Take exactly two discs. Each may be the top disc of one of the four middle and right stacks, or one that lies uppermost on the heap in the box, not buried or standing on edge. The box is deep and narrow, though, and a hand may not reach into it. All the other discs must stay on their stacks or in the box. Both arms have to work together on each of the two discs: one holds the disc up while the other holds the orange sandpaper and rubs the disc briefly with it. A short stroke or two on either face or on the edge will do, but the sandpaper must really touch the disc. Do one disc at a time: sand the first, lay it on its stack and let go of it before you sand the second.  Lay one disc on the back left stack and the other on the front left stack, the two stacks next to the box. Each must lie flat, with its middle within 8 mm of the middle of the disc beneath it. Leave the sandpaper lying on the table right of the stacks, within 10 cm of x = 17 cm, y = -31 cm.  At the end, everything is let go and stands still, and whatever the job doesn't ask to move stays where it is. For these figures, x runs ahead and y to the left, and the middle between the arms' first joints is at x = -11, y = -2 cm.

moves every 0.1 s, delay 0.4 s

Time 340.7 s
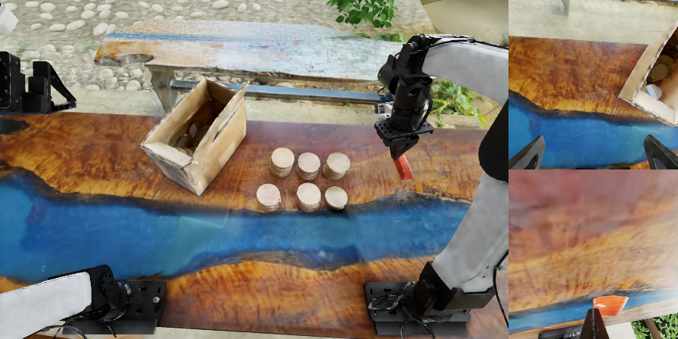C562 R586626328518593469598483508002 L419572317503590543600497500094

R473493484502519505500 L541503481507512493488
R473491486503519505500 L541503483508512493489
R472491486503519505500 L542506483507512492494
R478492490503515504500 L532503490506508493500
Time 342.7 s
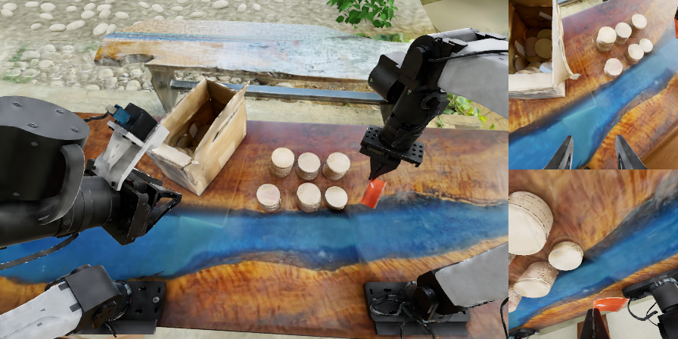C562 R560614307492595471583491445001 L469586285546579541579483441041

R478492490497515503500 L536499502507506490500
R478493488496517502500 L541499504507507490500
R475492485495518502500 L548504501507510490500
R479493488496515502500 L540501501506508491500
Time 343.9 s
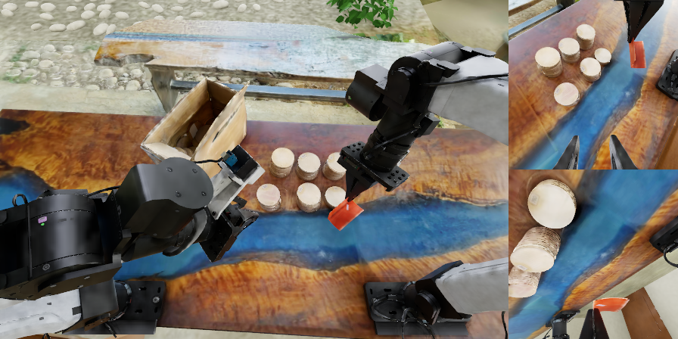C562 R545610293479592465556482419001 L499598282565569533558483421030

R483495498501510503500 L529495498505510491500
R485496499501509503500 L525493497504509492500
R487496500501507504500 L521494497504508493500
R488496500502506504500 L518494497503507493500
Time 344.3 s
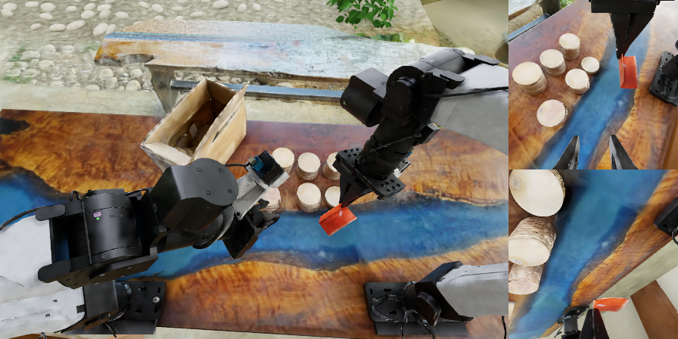C562 R541609290476591467546481413001 L508601282571564528550482415030

R488496500502505504500 L517495497503506494500
R488496500502505504500 L516496497503506494500
R488496500502505503500 L516497497503506495500
R489497501501504503500 L514496496502505495500
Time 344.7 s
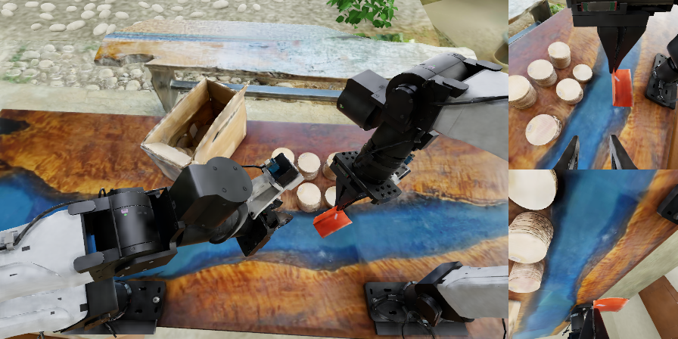C562 R539608289474591468540480410001 L513602282575561525544483412030

R490497502501503503500 L511495496502504496500
R492497503501502504500 L508494496502504496500
R492497503502501504500 L507494497502503496500
R492497503502501504500 L507494497501503496500
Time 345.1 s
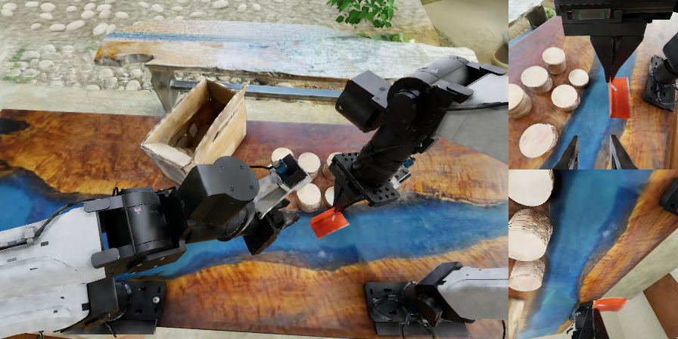C562 R538608288473591470537481409001 L516602283577559524541483410030

R492497503502501504500 L506495497501503496500
R492497502502501504500 L506495497501503496500
R493497502502501504500 L506495497501502497500
R493497502502501504500 L505496498501502497500
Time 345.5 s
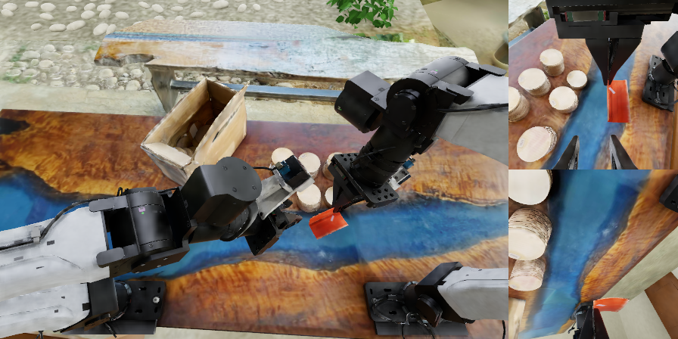C562 R537608288473591470536481409001 L517602282578559523539483410030

R493497502502501504500 L505496498501502497500
R492497503501501503500 L505496498501502497500
R492497503501500503500 L505496498501502497500
R492497503501500504500 L505496498501502497500
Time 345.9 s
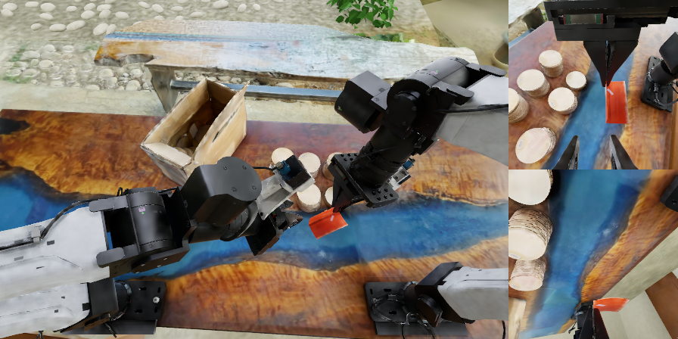C562 R537608288472591470535481408001 L517602282578558523539483409030

R492497503501500504500 L505497498501502497500
R492497503501500504500 L503498498
R492497503502500503500 L502500498
R493497503502500503500 L501500498
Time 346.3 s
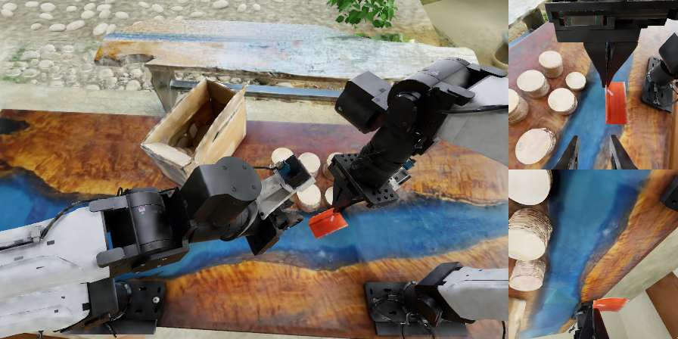C562 R537608288472591470535481408001 L518602282579558523538483409030

R493497503502500503500 L501500498
R494497503501501503500
R494497503501501503500
R494497503501501503500
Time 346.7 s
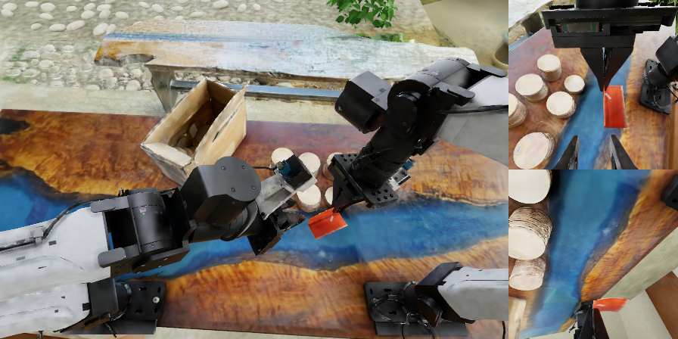C562 R537608287472591470535481408001 L518601282580556522537483409030

R494497503
R495497503
R495498503
R496498503
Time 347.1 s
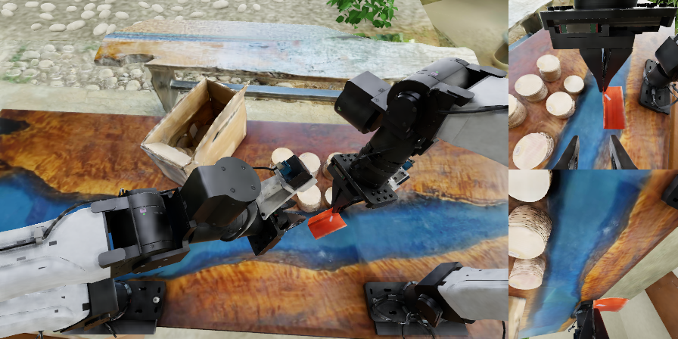C562 R537608287472591470536481408001 L519601282580556522537483409030

R496498503
R496498503
R497498503
R497498503
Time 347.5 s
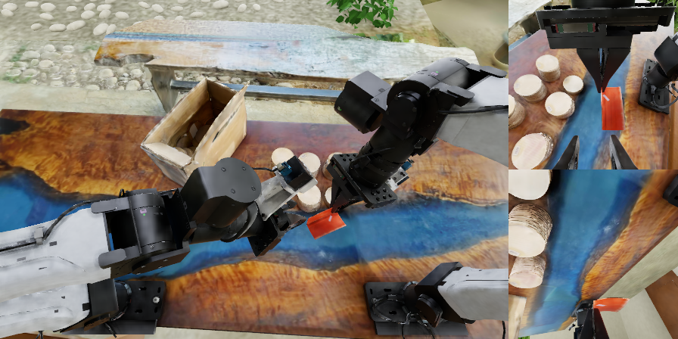C562 R536608288470591470535482408001 L519601282580556522537483409030

R497498503
R497498503
R497498503
R497498503
R497498502
R498498502
R498498502
R499498501
R499498501
R499498501
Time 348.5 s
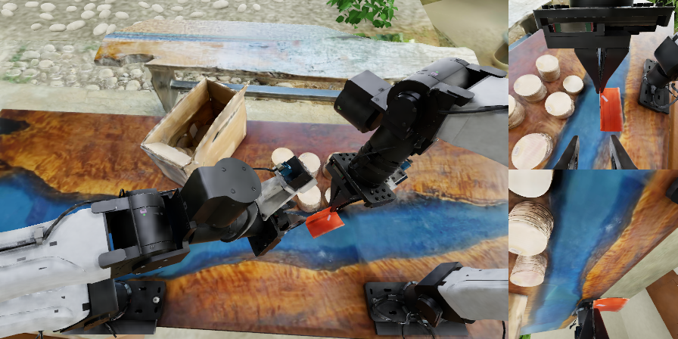C562 R536608288470591471535482408001 L519601282580556522537483409030

R499498501
R499498501
R499498502 L506503500500500498500
R499498502 L511507501501500496500
R499499501 L515510501501500495500
L515508502501499494500
L514502503501498493500
L510496504501498493500
L509496504500497494500
L509498504500497495500
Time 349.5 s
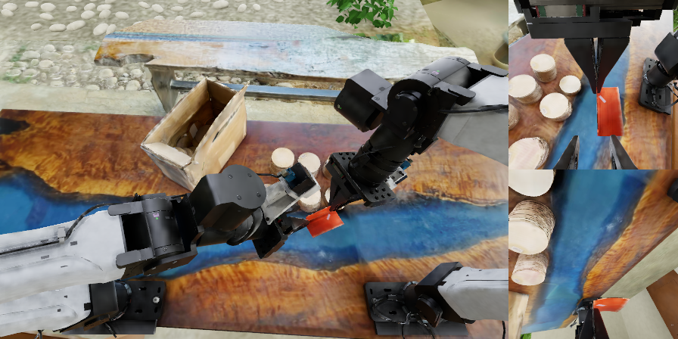C562 R536607288469591471535483408001 L521605281581555521535483408030

L509501504500497495500
L509504504500497496500
L507502505500497496500
L505499505500497497500
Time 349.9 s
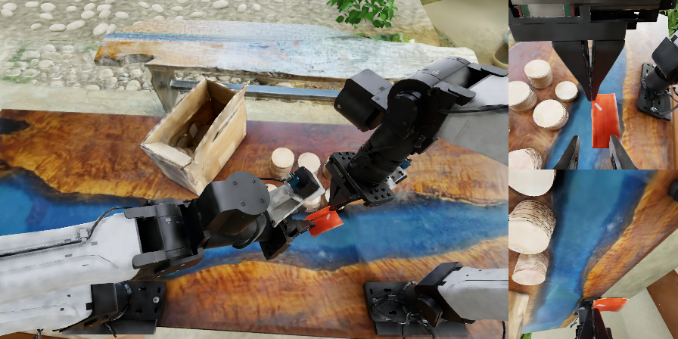C562 R536607288469591471535483408001 L525606280584549520533482407030

L502497505500497497500
L501497505500497498500
L500499504499497499500
L500500504499497499500
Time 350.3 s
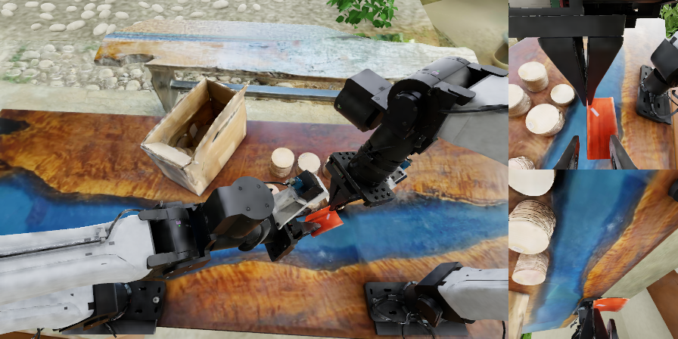C562 R536607288469591471535483408001 L526608280586548520532481407030

L500500504499497499500
L500500504499497499500
L500500504
L500500504
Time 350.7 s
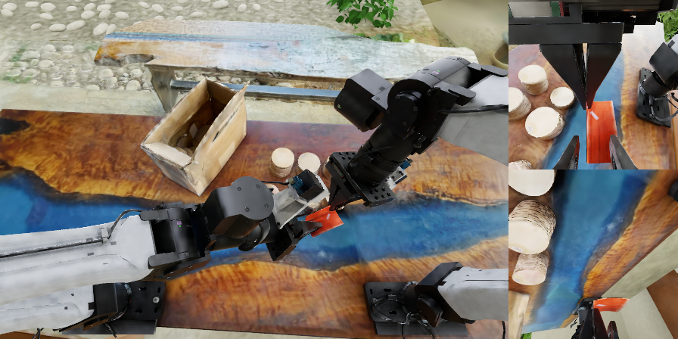C562 R536607288469591471535483408001 L527607280586546520532481407030

L500501504
L499501504
L499501504
L499501504
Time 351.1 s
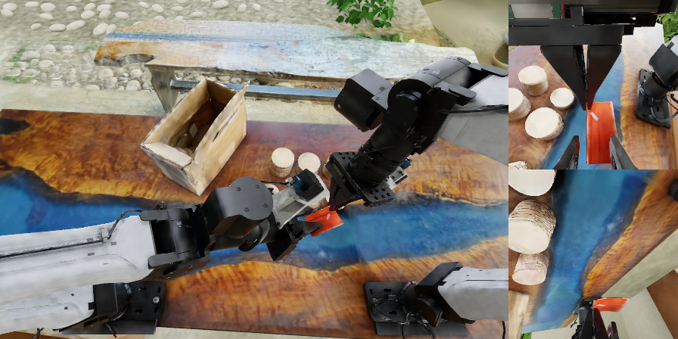C562 R536607288469591471535483408001 L527607280587546521532481407030

L500501504
L500501504
L500501504
L500501504
L499501506500497501500
L498500508501496502500
L498500507501497502500
L498500506501497502500
L499499504500499501500
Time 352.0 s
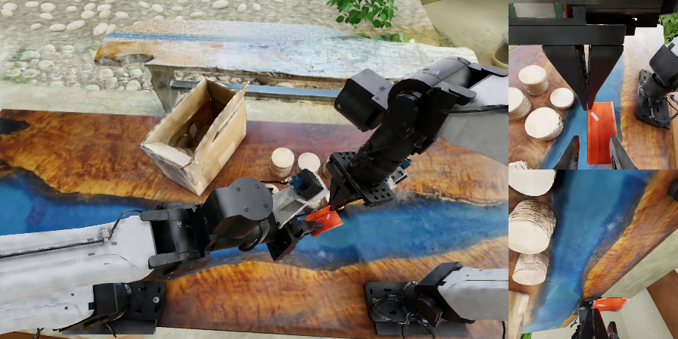C562 R536607288469591471535483408001 L527607281587545521533480408030

L499499503
L499499502
hold
L499499502
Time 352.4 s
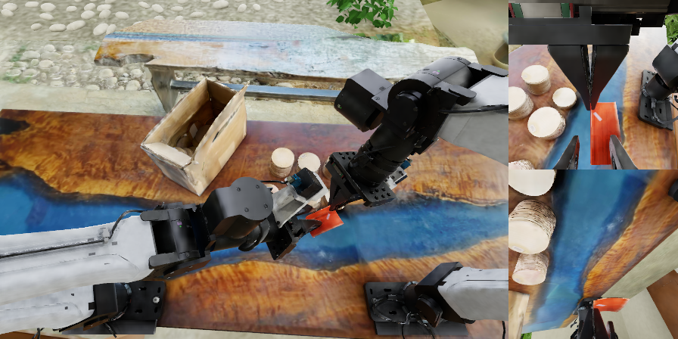C562 R536607288469591471535483408001 L527607281586546522534481408030

L499499502
L499499503
L499499502
L499499502
L499499502
L499499503
L499499502
L499499502
L499499502
L499499502
L499499502500500501470
L499499502500499501470
L499499502500499501489
hold
L499499502
L499499502
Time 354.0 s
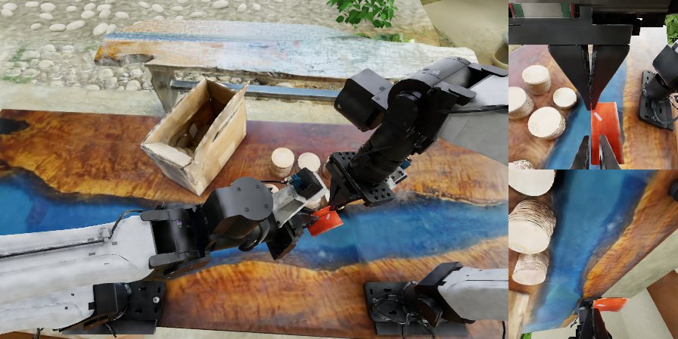C562 R536607288469591471535482408002 L527607282586546523535481408001

R500500501501500500528
R500500501501499500528
R500500501501499500518
hold
L501497500
L501496500
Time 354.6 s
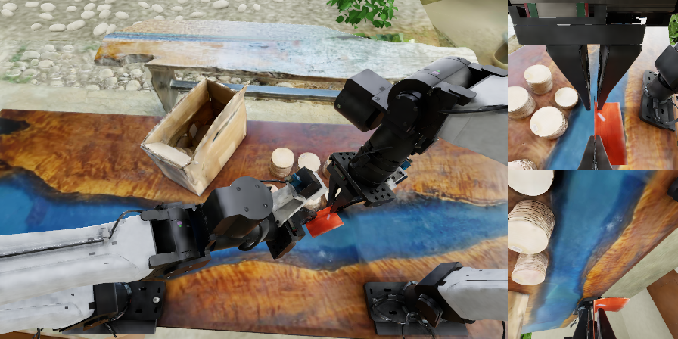C562 R535607288469591471535483408019 L527607282586546523535481408001

R502496500 L502495500
R504492502 L502495501
R509483509502500499500 L502494501
R515475515503500499500 L502494501
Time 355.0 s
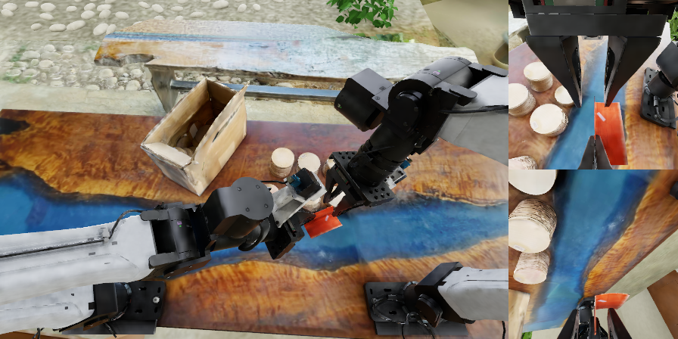C562 R535607288469591472535483408028 L526608282585548523535481408001

R521488524504500496514 L502494501
R525506528503499493514 L502494501
R525521528501498491508 L502494501
R524526532502497491513 L502494501
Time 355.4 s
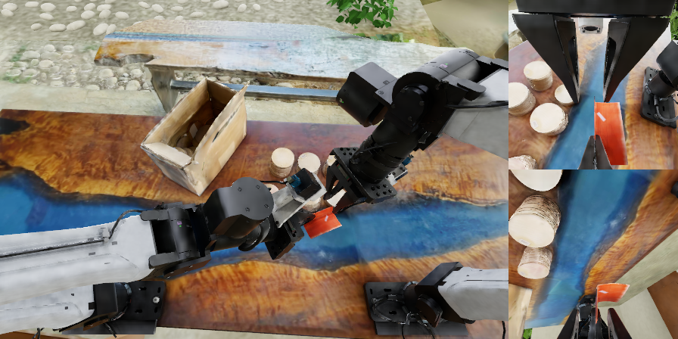C562 R535604290467591474535486408028 L526608282585548523535481408001

R523525537506497492512 L501496500
R521523539508497493506 L501497500
R521523541510497493512 L500498500
R521524543510497493512 L500498500
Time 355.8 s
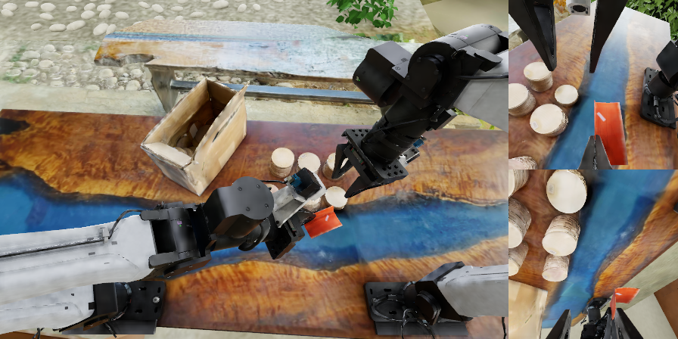C562 R542605299471593478533488406047 L526608282585547523535481408001

R521524543510497493507 L500498501
R519525540509497493508 L500498500
R515524535508498494507 L500498500
R512522531507498495500 L501498500
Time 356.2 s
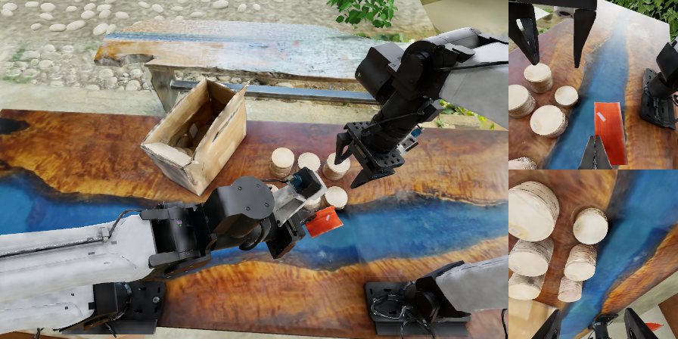C562 R547611310476596484533493406065 L527607282585547523535481408001

R511519525505498496500 L500498500
R509519519503499496500 L500498500
R507518514502499497500 L500498500
R505518510501499497500
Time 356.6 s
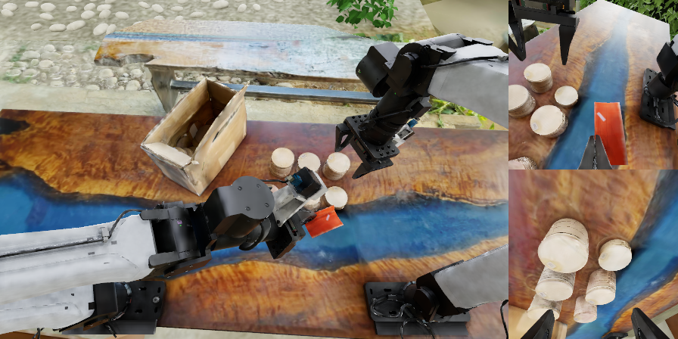C562 R551617318480597490534497406072 L527607282585547523535481408001

R505518507 L500498500
R506519505499500497500 L500498500
R506517504498500497500 L500498500
R506517503498500497500
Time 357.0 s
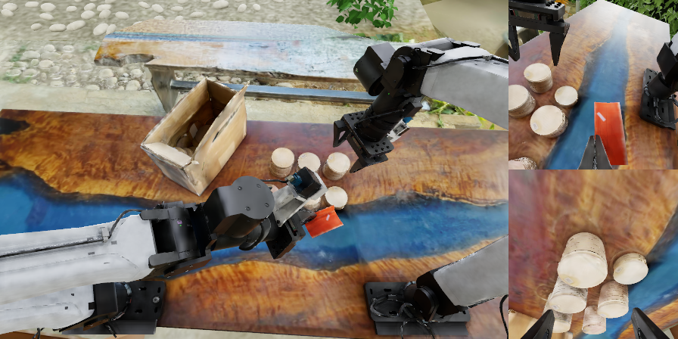C562 R551620323481598494535501406072 L527607282585547523535481408001

R506517503498500497500
R506516502498500497500
R506514501498500497500
R506512501498500497500
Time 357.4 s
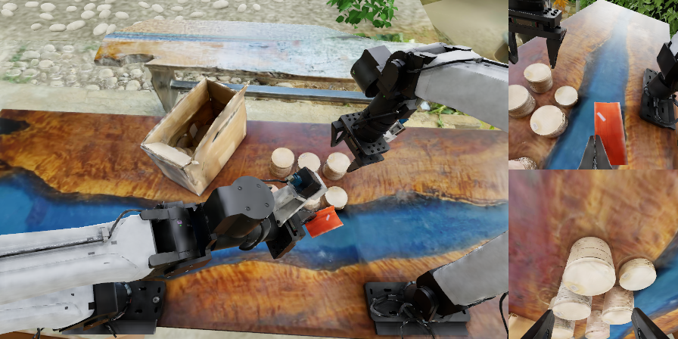C562 R551623325481598495535502406072 L527607282585547523535481408001

R507510500498500497500
R507510500498500497500
R507510499498500497500
R507510500498500497500
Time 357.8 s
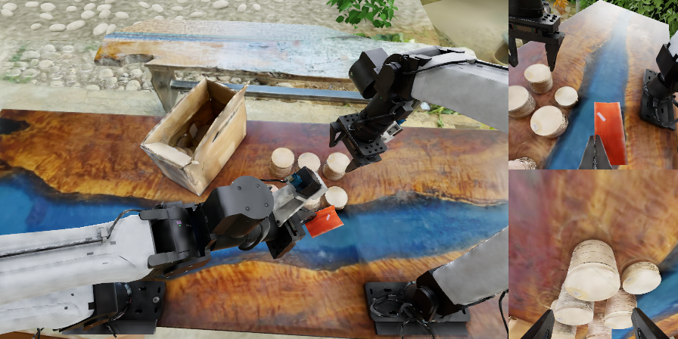C562 R551624325481598495535502406072 L527607282585547523535481408001

R507510499498500497500
R507510499498500497500
R507510499498500497500
R507510499498500497500
R507510499498500497500
R506509499498500497500
R504506500
R502502501
R501501501
R501500501
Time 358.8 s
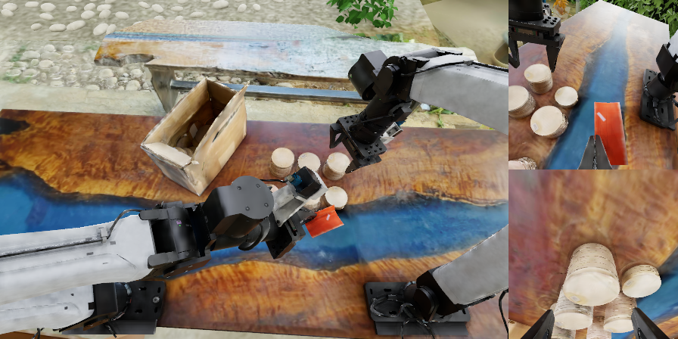C562 R552626325482598494535501406072 L527607282585547523535481408001

hold
R501503501
R501505502
R502507503
R502508502
R502507502
R501505502
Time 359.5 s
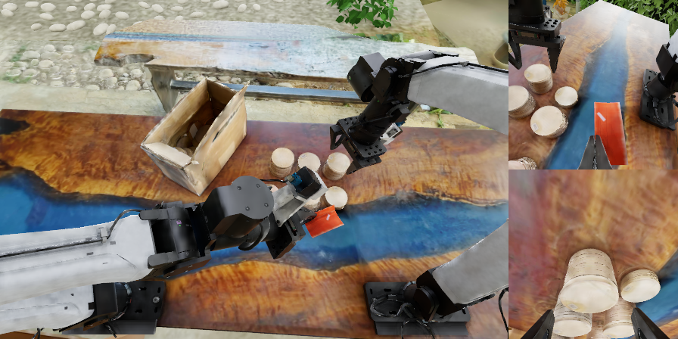C562 R552627325484598494535500406072 L527607282585547523535481408001

R501504502
R501503502
R501503501
R501502500
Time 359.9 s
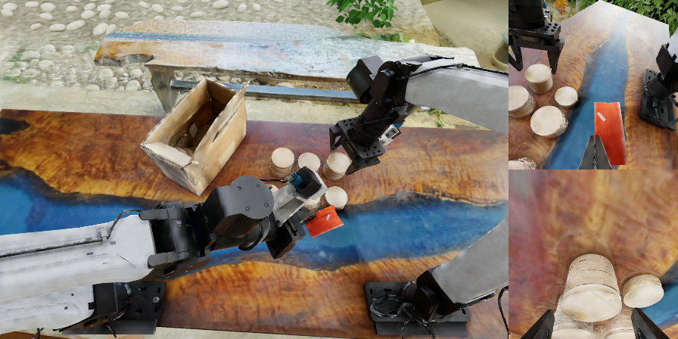C562 R553629326484598493535499406072 L527607282585547523535481408001

hold
hold
hold
hold
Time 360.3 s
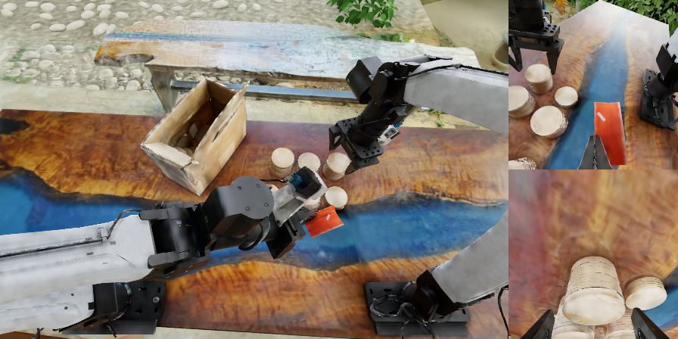C562 R553630326484598494535500406072 L527607282585547523535481408001

hold
hold
R500501500
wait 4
R500498501501500501474
R499497502501500501474
R499497502501500501486
R499497502501500501492
R499497502501500501492
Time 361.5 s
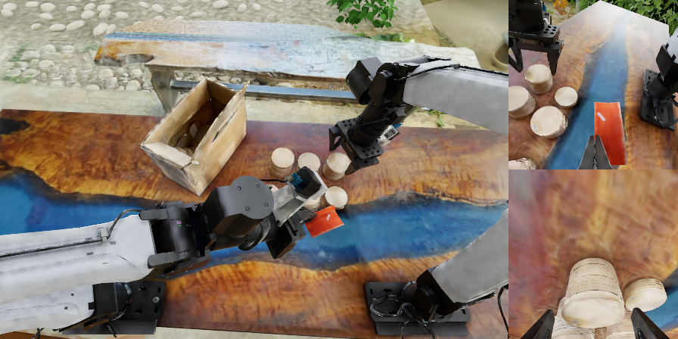C562 R553630326484598493535499406066 L527607282585547523535481408001

R499497502501500501492
R499493502
R499488501
R498476497
R498464493500500500490
R497466478
R497472463
R496482452
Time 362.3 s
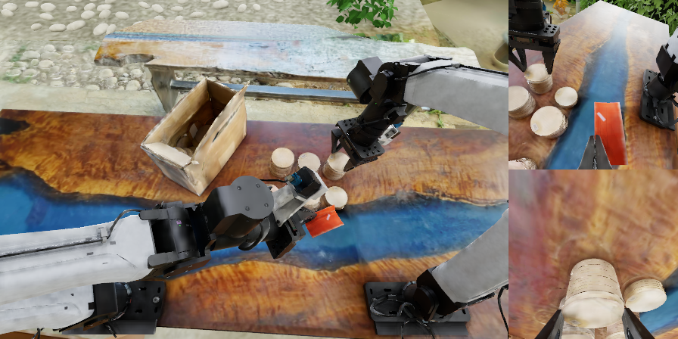C562 R553630327484598493535499406055 L527607282585547523535481408001

R495491448
R495495450
R496496452
R495495453 L502502501
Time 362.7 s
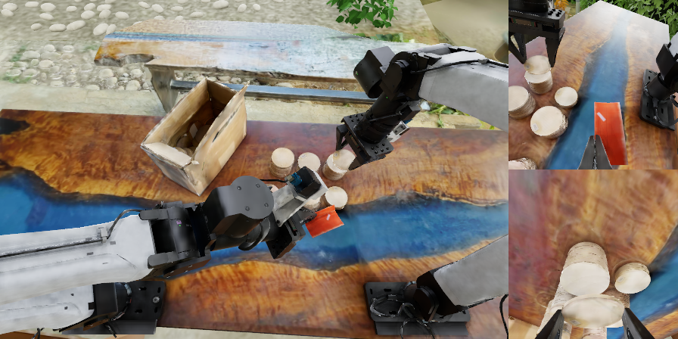C562 R553622321483598495536501407055 L527607282585547523535481408001

R495495456 L503503501
R496497460500503500490 L504504501500500501500
R498498473499503500490 L504505501
R499498478499504500490 L509510504500500504500
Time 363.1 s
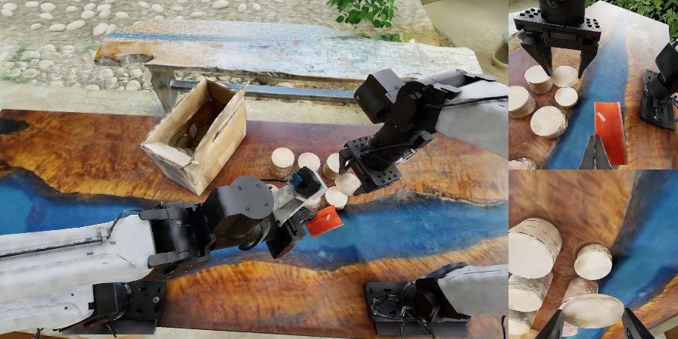C562 R552620304484599493538500407055 L527607282585546523535481408001

R499499481498504500490 L513514506500500505500
R499499482 L513515506500500505500
R499498487 L511516505500500505500
R500498491 L509513504500500505500
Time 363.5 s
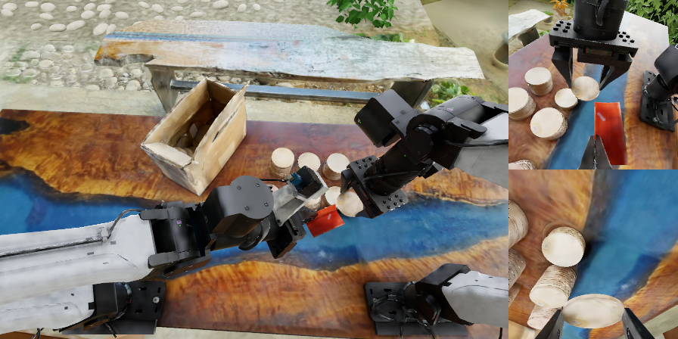C562 R550620295484598494538501407055 L527606282586546523535481408001

R500499492 L510511504500500504500
R500499493 L509512504500500504500
R500499493 L507514503500500505500
R500498493 L506515503500500505500
